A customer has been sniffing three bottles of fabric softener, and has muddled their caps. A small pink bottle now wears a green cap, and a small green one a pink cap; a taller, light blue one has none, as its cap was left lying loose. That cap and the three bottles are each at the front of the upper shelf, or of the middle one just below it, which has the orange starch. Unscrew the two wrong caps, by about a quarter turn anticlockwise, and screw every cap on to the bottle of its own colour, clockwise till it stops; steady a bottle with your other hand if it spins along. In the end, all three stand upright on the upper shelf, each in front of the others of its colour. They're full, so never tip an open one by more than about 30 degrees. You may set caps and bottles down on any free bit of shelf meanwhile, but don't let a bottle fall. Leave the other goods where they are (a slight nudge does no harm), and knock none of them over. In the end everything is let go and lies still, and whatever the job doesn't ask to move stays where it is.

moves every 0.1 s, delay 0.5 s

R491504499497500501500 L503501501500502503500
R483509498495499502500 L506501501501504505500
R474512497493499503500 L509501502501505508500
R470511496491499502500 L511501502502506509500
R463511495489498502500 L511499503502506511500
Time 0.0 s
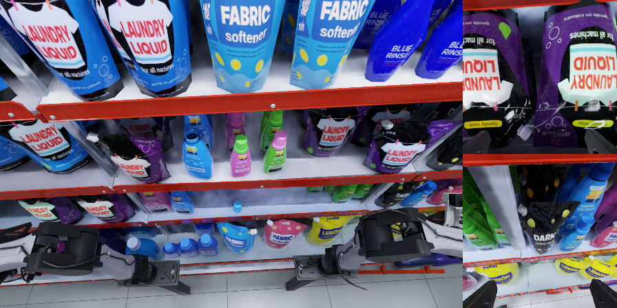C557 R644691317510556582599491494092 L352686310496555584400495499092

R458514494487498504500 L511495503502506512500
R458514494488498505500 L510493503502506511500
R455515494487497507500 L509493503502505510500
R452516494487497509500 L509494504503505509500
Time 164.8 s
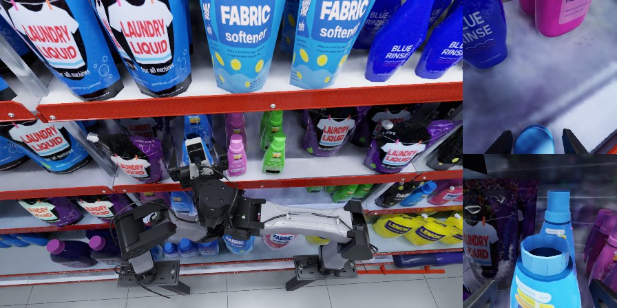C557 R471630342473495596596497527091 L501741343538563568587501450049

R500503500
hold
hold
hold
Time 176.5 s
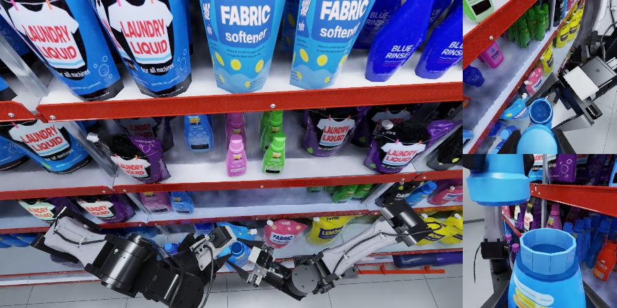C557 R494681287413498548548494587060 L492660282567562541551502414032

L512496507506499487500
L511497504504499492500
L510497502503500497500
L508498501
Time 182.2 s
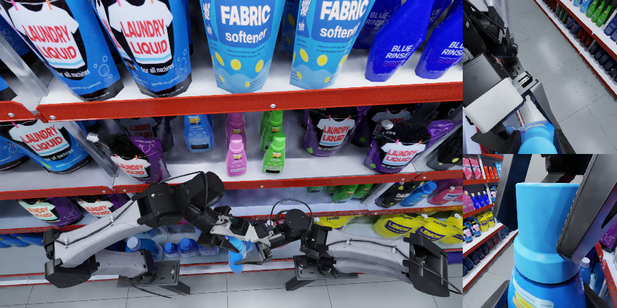C557 R494685284405502468468500595060 L501670287568563463456494410038

R498505505498503497490 L493490503
R498505504498503497490 L490487506
R498505503499502497490 L487488509
R498505503499502498490 L488495507
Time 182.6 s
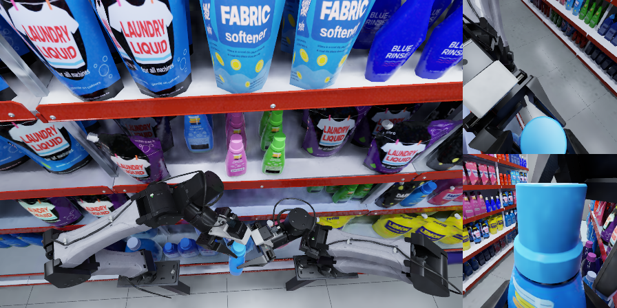C557 R495680282408496462462495592060 L501668286569561460451498413049

R498505504499503498490 L487501505498500504500
R499505503499502498490 L487502503497500505500
R499504503 L487501504497499504500
R500503501 L488501504497499504500
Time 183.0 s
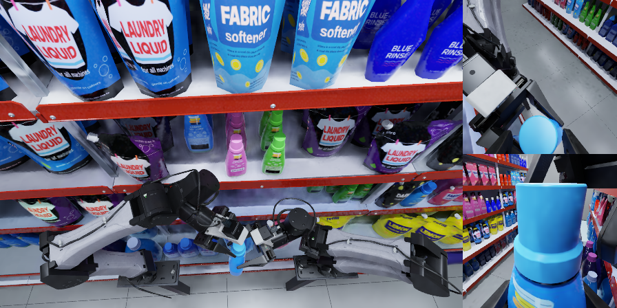C557 R495680282408496462462496592060 L500662287572558462451503413049

R500502500 L488503503497499505500
L488502503497499505500
L490502503497500505500
L492505502497500505500
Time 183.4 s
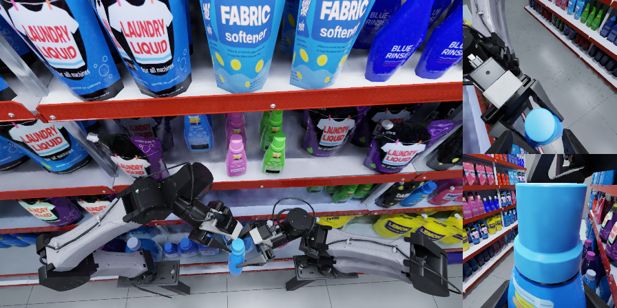C557 R494681282407497463463497593060 L497660288572558462451504413049

L495507502497499505500
L497510502496499506500
L497510502496499506500
L497510502496499505500
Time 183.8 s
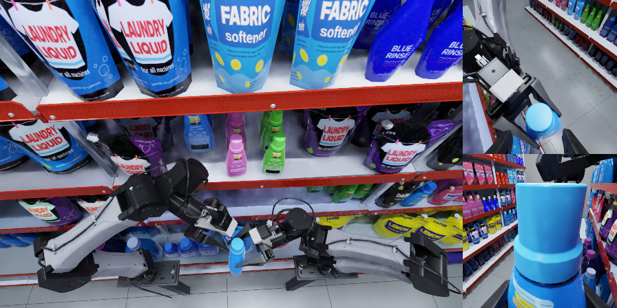C557 R494681282407498464464497593060 L495658289572558462451504413049

L498510503496498505500
L499509503497498505500
L500509501497499504500
L500507501498499503500
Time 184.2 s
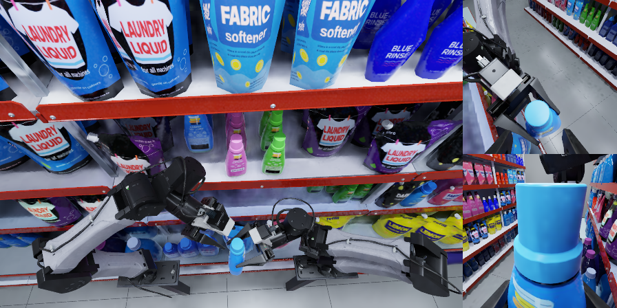C557 R494681282407498464464497593060 L494658289572558462450505413049

L500505501
L500504501
L500504500
L500503500
